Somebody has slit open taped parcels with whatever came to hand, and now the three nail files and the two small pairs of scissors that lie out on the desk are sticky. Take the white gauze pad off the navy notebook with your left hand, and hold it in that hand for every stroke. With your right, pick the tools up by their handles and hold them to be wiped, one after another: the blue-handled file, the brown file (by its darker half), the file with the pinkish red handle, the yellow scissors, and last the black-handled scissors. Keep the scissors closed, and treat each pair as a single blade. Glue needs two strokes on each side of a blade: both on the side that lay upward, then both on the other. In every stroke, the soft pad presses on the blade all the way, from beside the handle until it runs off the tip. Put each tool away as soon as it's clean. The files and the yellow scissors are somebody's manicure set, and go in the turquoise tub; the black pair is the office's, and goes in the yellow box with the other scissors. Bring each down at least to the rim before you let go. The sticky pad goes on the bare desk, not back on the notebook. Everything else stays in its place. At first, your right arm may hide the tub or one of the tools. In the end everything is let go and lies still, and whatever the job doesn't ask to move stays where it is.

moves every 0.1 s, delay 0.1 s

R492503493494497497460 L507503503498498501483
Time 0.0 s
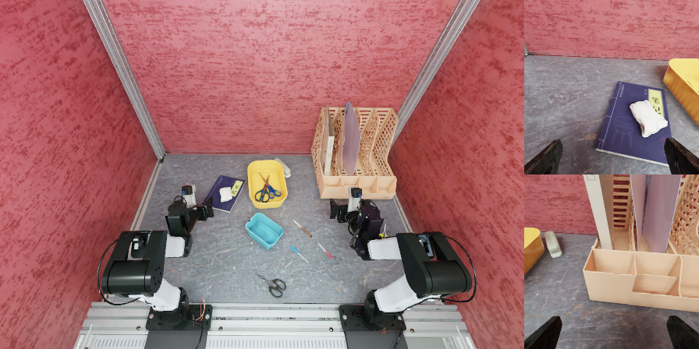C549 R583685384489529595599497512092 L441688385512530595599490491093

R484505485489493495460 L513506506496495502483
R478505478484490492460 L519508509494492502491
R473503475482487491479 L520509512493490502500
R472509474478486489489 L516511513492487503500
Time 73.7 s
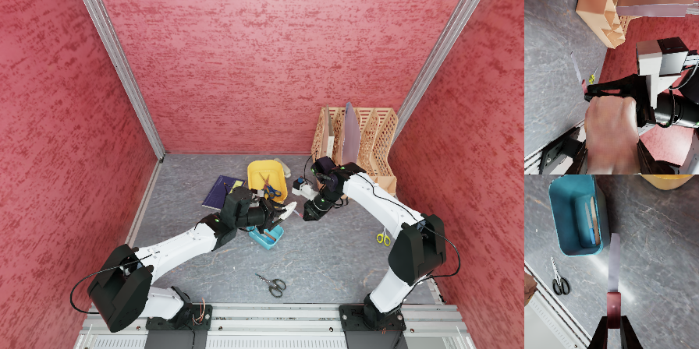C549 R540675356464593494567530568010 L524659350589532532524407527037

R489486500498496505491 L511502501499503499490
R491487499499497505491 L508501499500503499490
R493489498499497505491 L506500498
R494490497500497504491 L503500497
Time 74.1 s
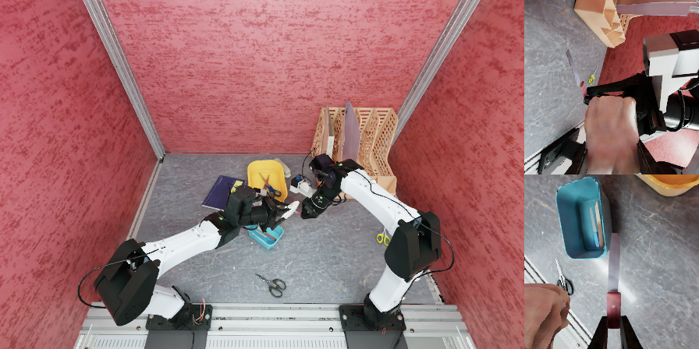C549 R538674357462592493566532568010 L526659351589532531524407527037

R495490498500497504491 L503501497
R495490499500497504491 L503501497
R495490499500497504491 L503501497
R496492500501498503491 L502502497
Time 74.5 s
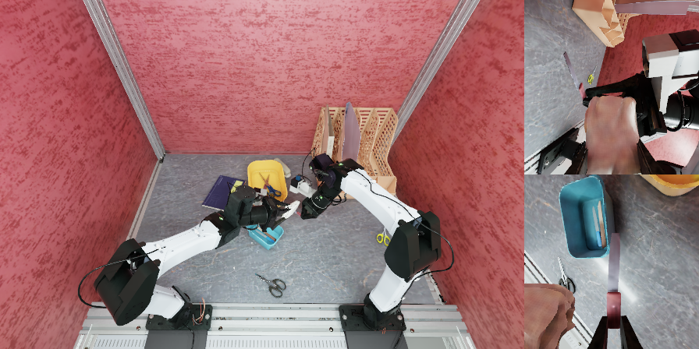C549 R538673356461592492565533569010 L526659351590531531524406526037

R498496499 L501501498
R499499499
hold
hold
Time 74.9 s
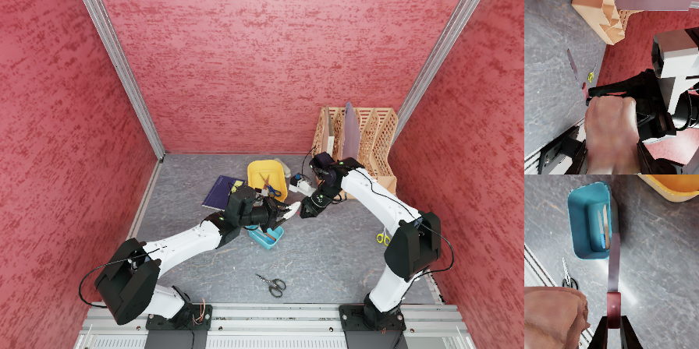C549 R537672356459591491563535570010 L526659351590531529524406526037

hold
L509507510
L518513519
L517519516
L509520507
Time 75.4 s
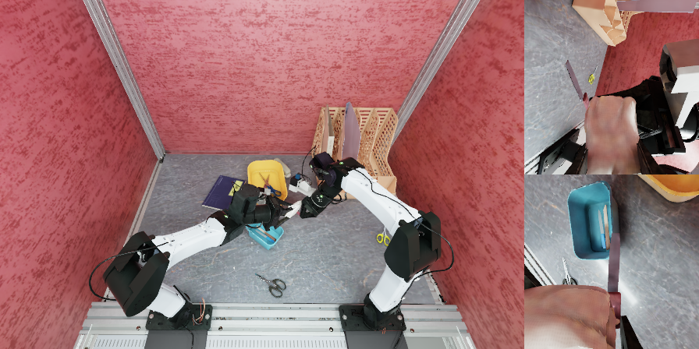C549 R537672356459591491563535570010 L530663354590532529525407527037

L500514499
L496516496
L490517502
L485515507
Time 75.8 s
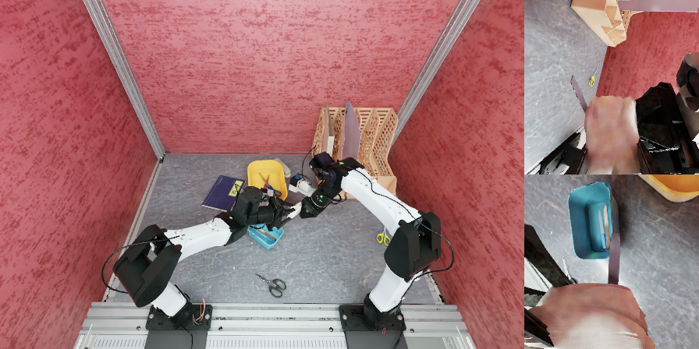C549 R537672356459591491563535570010 L531665355591530529523406525037

L482513511498499502490
L478514513497499502490
L478514512497500503490
L479514511497501503490
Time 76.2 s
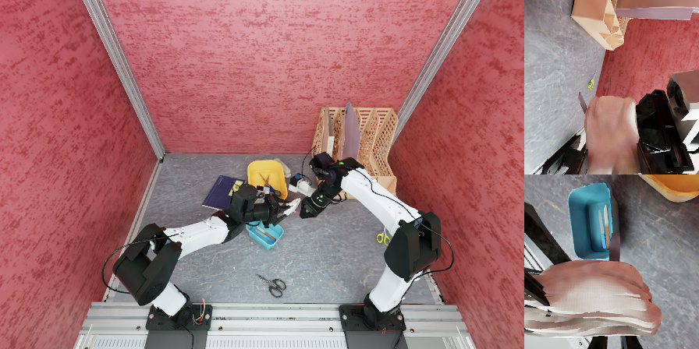C549 R537672356459591491563535570010 L527665359591528530521405524037

L480514510496501503490
L481513510496501503490
L481512510496501503490
L481510511496501502490
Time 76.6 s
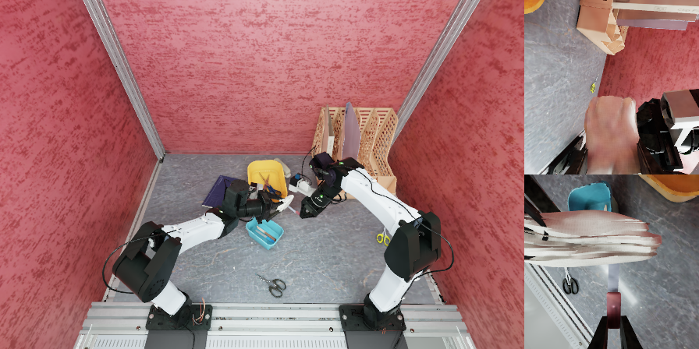C549 R537672356459591491563535570010 L521666363591529530522405524037

L488497512496501502490
L496482512497501502490
L511482497
L521492482497500502490
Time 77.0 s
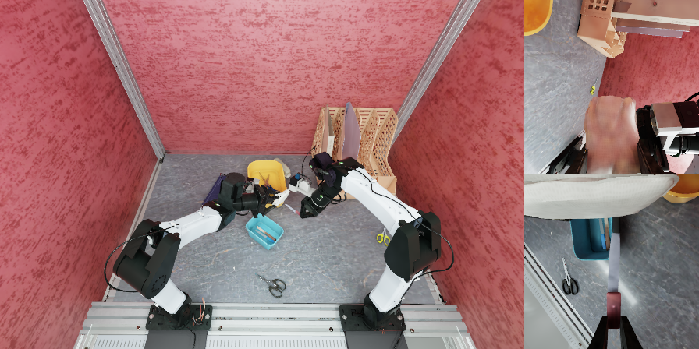C549 R536672356459591492563534570010 L520663368591528530522405524037

L519507476495499503490
L522508472495498503490
L519506475496495502490
L515503480497494502490
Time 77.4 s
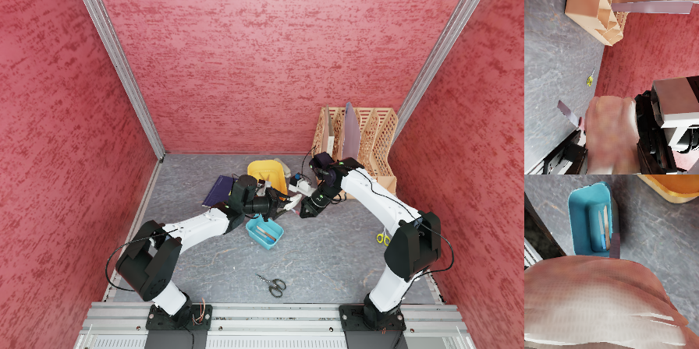C549 R536672356459591492563534570010 L529662360592530525524406523037

L505507486498494501490
L494512494499493500490
L490517495499495499490
L490517494498496499490
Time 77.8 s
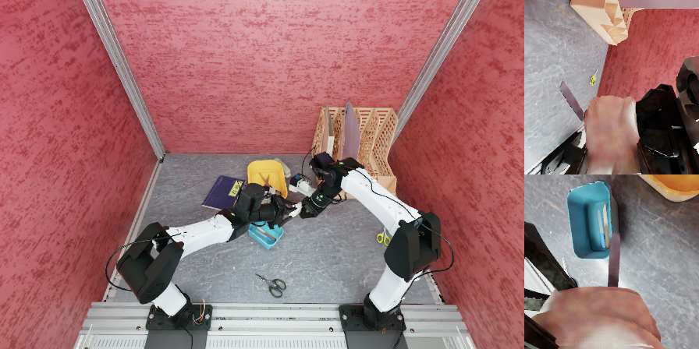C549 R537672356460591491563534570010 L533665355591531527525406524037

L487511500498497500490
L482510506497497501490
L478510510496497502490
L476511512496498502490
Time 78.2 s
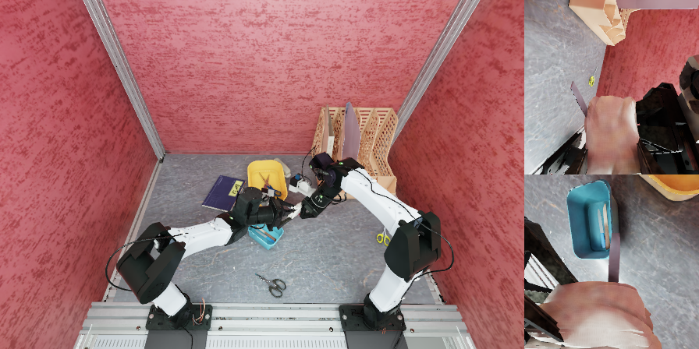C549 R537672356460591491563534570010 L531666356592528528522405523037

L476511511496499503490
L478511508496500503490
L478511508496501503490
L479510509497501503490
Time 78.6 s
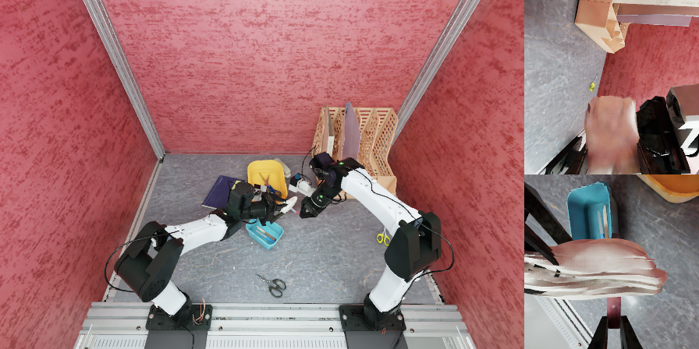C549 R537672356460591492563534570010 L524666361591528530522405524037

L479510510497500503490
L479510511496500503490
L481518506496501503490
L482526502496501502490
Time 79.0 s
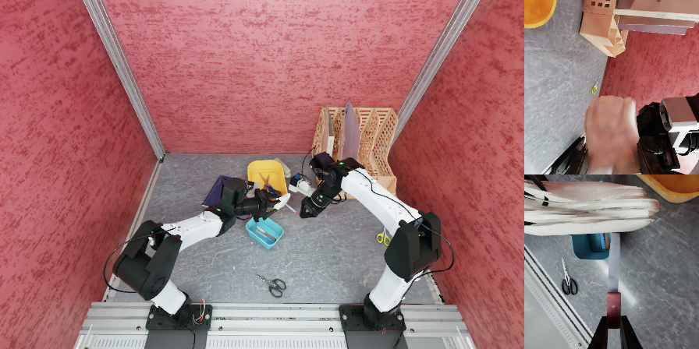C549 R537672356460591492563534570010 L519667365591529530522405524037

L487535493497501502490
L490542486497501501490
L504532478
L515516476
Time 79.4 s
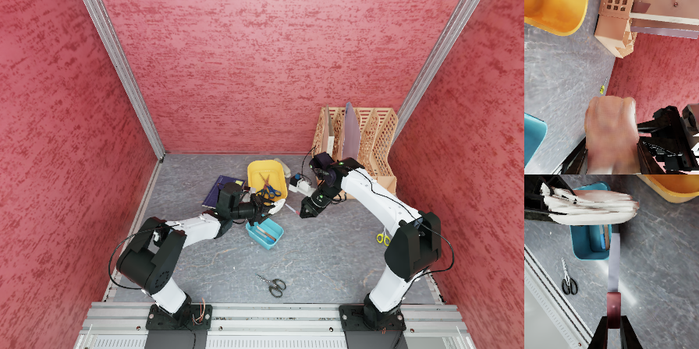C549 R537672356460591492563534570010 L516677363591531529524407527037

L521503478
L514499487
L507501493499495500490
L505502494498494501490
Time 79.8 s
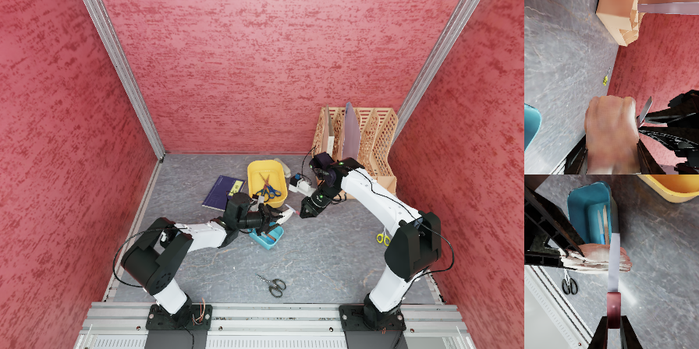C549 R537672356460591492563534570010 L523678356592530524524406524037

L504503493498494501490
L505503491498495501490
L502502494498495501490
L500500496498495500490
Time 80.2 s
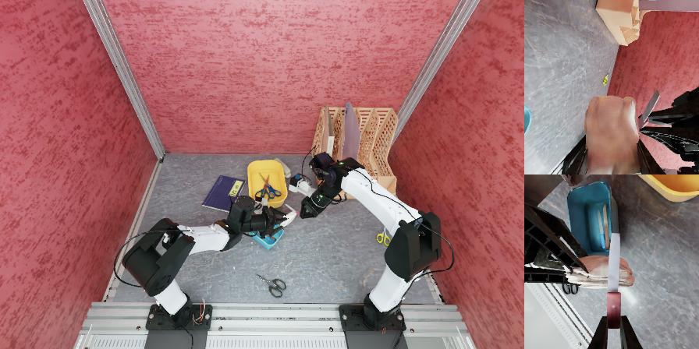C549 R537672356460591492563534570010 L526679353592531526525406524037

L500500496498495500490
L500499495499496500490
L500500495499496500490
L498500497499496500490
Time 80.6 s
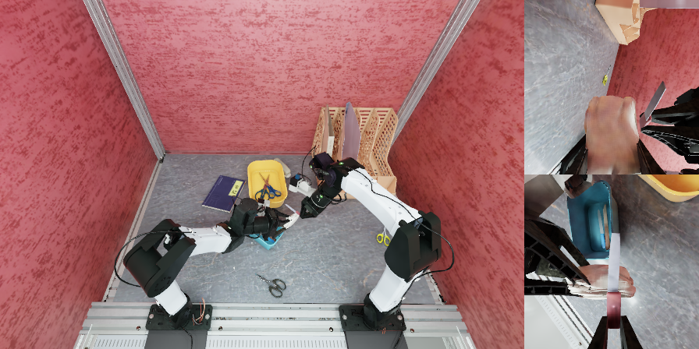C549 R537672356460591492563534570010 L529679352591531526525406525037

L496500499498496500490
L494500500498496500490
L494501500498496500490
L494501500498496500490
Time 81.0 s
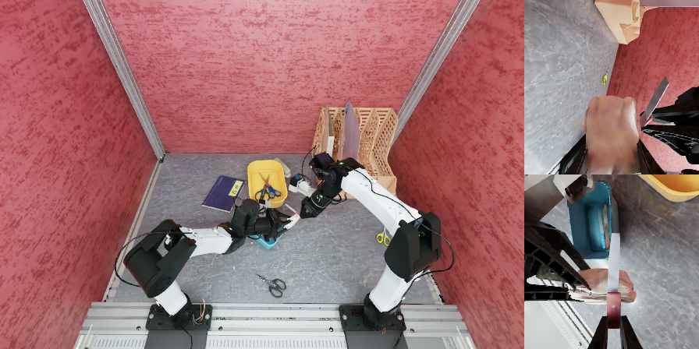C549 R537672356460591491563534570010 L529678351591531527524406525037

L494501500498497500490
L495500499
L497497500
L498498501
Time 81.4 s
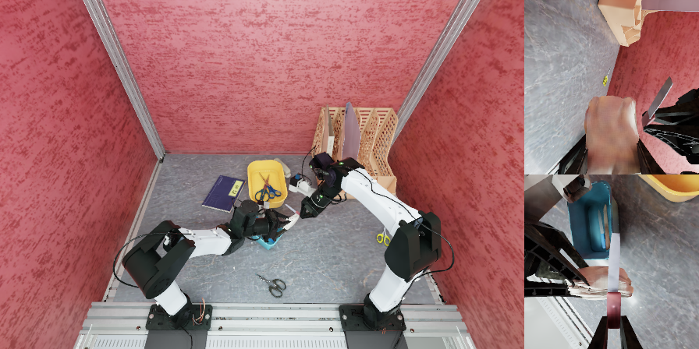C549 R537672356460591491563534570010 L528679351591531528524407526037

hold
L499502500
L499503500
L499502499
L500502499
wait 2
L501493502
L503485503
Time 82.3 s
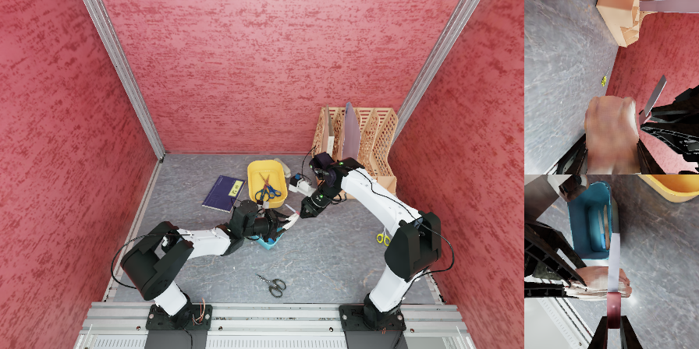C549 R537672356460591492563534570010 L528678351591531529523407527037

L505480505
L507474507
L500480511
L493487513
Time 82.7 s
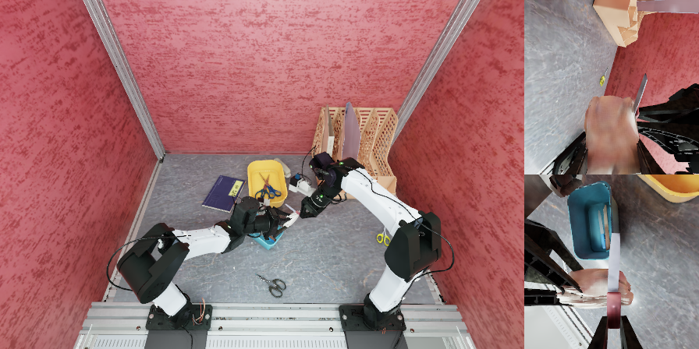C549 R537672356460591492563534570010 L529675352590532528524407528037

L489489515
L487488517503501499490
L488487515504502498490
L489487514504503498490
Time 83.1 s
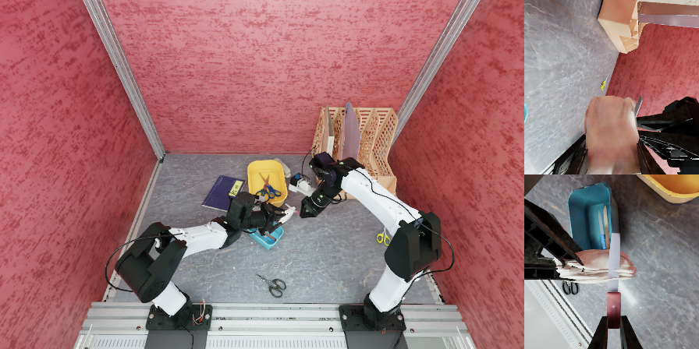C549 R537671356459591492563534570010 L524675356589534530524408531037

L489487514504504498490
L489488514504504498490
L489488514504504499490
L489489515504504499490
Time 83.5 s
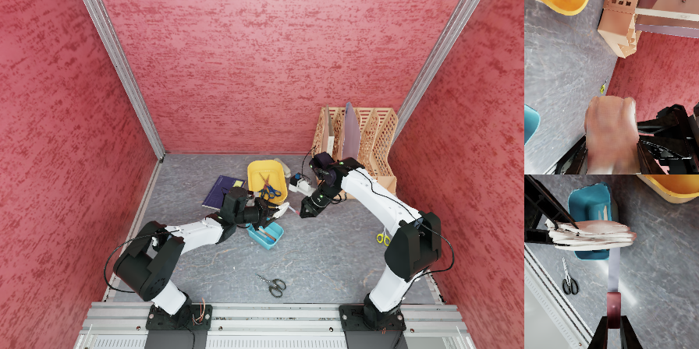C549 R537671356459591492563534570010 L519675361589533531524408530037

L490503507503504499490
L491519499503504499490
L506521485502505500490
L521518476501504500490
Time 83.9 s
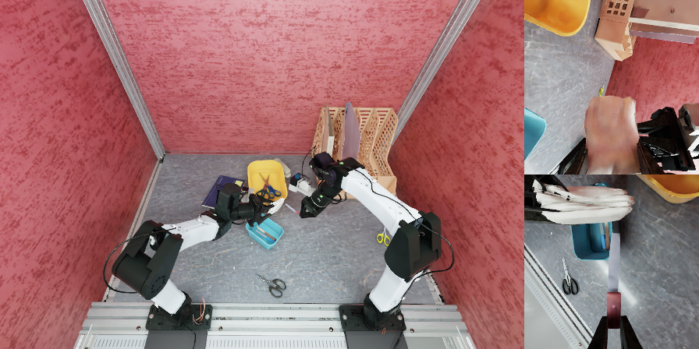C549 R537671356459591492563534570010 L515675363589532532523407529037

L526505479502503499490
L531498478503501498490
L529498481
L525499485501497499490
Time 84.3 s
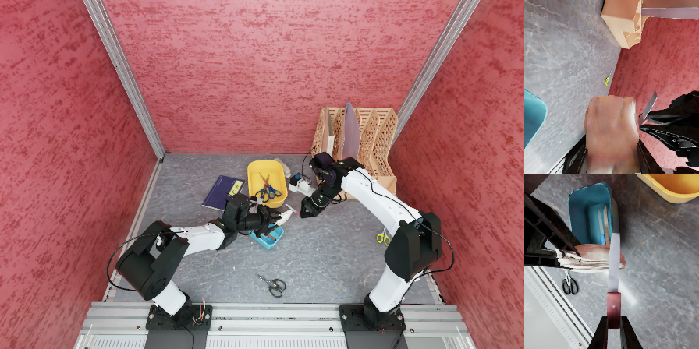C549 R537671356459591492563534570010 L524679353591533527525407527037

L518490495501497499490
L510483506501497499490
L506478512502497499490
L507473512502498498490
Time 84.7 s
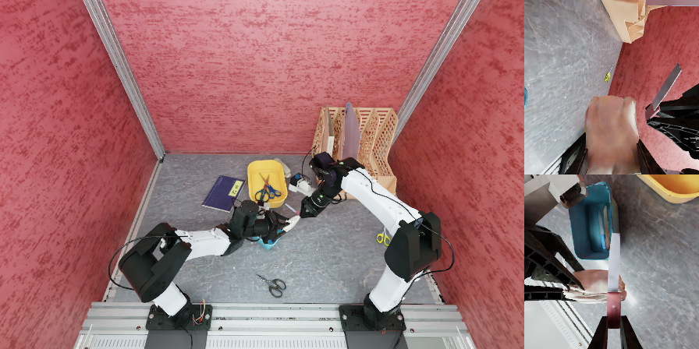C549 R537671356459591492563534570010 L528678350591533526526407528037

L499478514
L492486516
L486490519
L485488520
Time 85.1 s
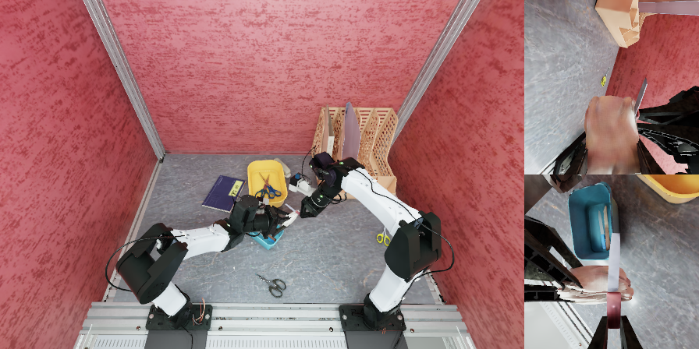C549 R537671356459591492563534570010 L526675354589534529525408529037

L487487517503502498490
L488487515503503498490
L488488514503504498490
L488489515504504499490
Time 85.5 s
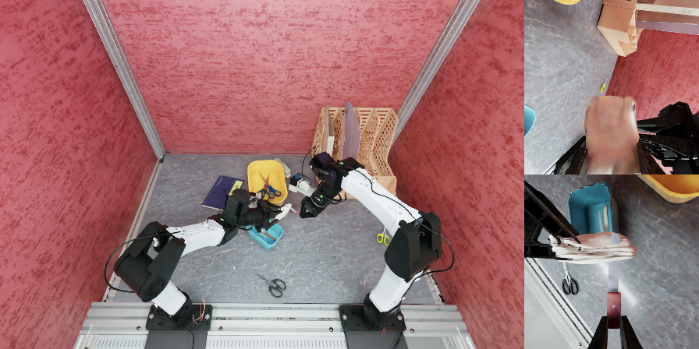C549 R537671356459591492563534570010 L521675359589534531524408531037

L487489516504504499490
L488490516504504499490
L484488504503501499490
L481487491502498499490
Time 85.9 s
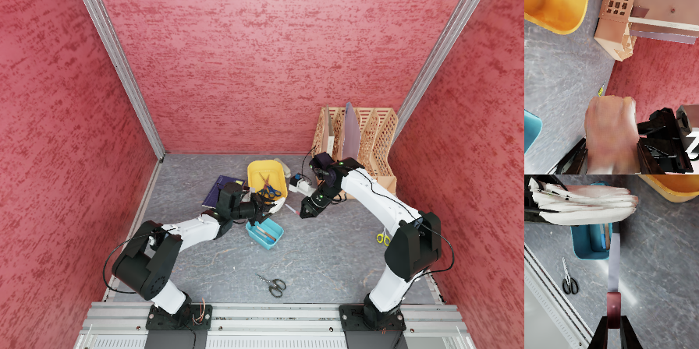C549 R537672356460591492563534570010 L515673364589532532523407529037

L474483482501495500490
L467481480501491500490
R490505499502499497491 L462485488500487500490
R480511497505498494491 L459493492498484501490
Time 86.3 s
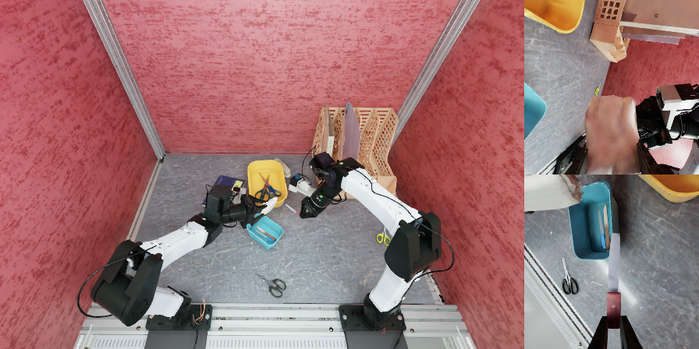C549 R536672356460591492563534570010 L506665359587529540519405526037

R470518496508497490491 L457499496496483502490
R466523498510498488491 L456500497496483502490
R466525504511500487491 L456500498496482501490
R467528508512501487491 L456501498496483501490
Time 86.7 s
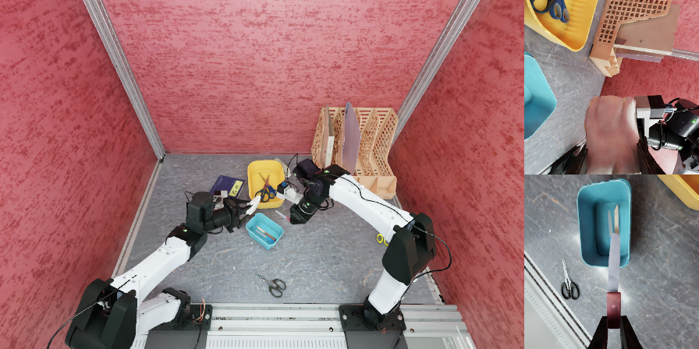C549 R527675351467594495560525576010 L494662357580528553515405528037

R468533510511502486491 L457502497495483501490
R467532510512502487491 L456501498495483501490
R471533512512502489491 L471504498495488501490
R474534514512502491491 L485508499495494501490
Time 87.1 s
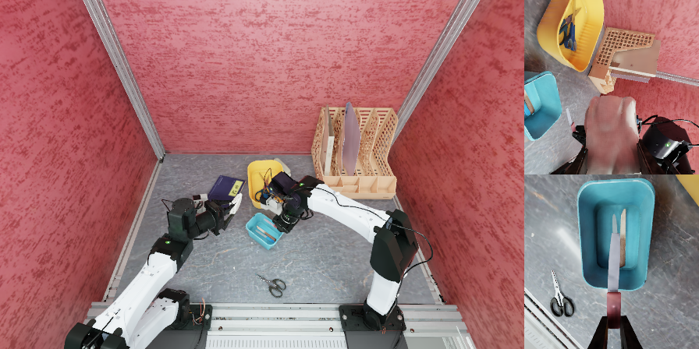C549 R517684349480598501560512579010 L480658356569527567509405529037

R484524516510503495491 L496512500494498501490
R491527515507503497491 L499512500495499501490
R496529512505502498491 L499509501496499501490
R497533509504502498491 L499507501497499501490
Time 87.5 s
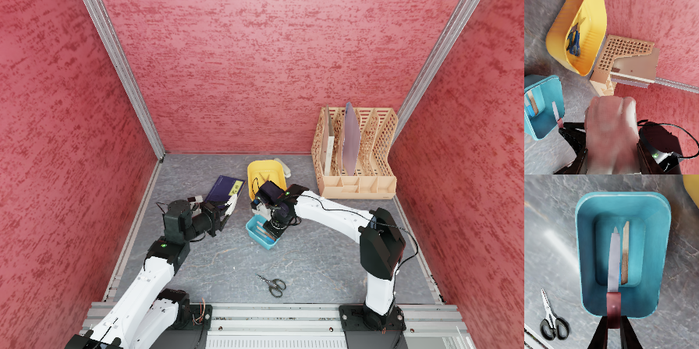C549 R512691350484598507560504580010 L477659356567529568508405532037

R497528509503501498491 L499506501
R496524509503501498491 L500503501
R495521509503501499491
R497521507502501498491
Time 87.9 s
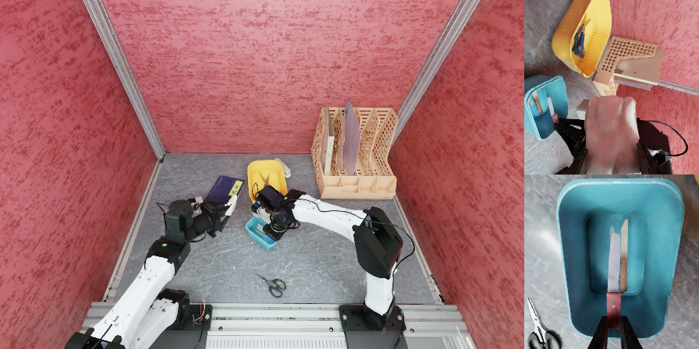C549 R512697351484598509561503579010 L477661356566531568509406534037

R498522506
R498522506
R499521505
R500521505
